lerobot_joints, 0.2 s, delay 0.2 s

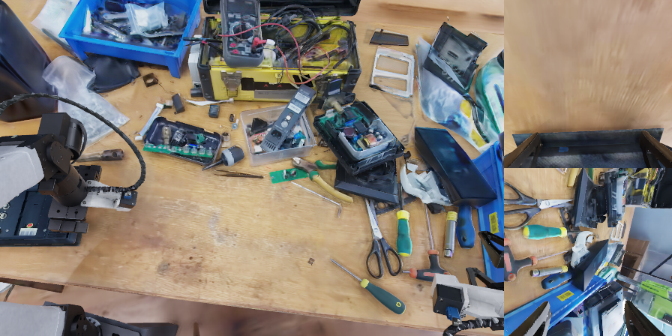R joints -13 47 39 -33 -24 -109, 271 -300 180, 76 25 -61, 58 18 80, 70. L joints 17 92 51 -49 -8 95, 232 407 22, -5 14 -99, -98 -21 2, 93. Camera 99 16 701, 41 10 -91, 24 -97 0
{"right_j1.pos": -12.8, "right_j2.pos": 47.3, "right_j3.pos": 38.9, "right_j4.pos": -33.1, "right_j5.pos": -24.2, "right_j6.pos": -109.3, "right_grip.pos": 75, "left_j1.pos": 17.4, "left_j2.pos": 91.5, "left_j3.pos": 50.6, "left_j4.pos": -49.4, "left_j5.pos": -8.2, "left_j6.pos": 95.1, "left_grip.pos": 100}

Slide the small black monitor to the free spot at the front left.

{"right_j1.pos": -12.8, "right_j2.pos": 47.3, "right_j3.pos": 38.9, "right_j4.pos": -33.1, "right_j5.pos": -24.2, "right_j6.pos": -109.3, "right_grip.pos": 75, "left_j1.pos": 10.2, "left_j2.pos": 86.2, "left_j3.pos": 60.2, "left_j4.pos": -65.3, "left_j5.pos": -13.9, "left_j6.pos": 87.3, "left_grip.pos": 100}
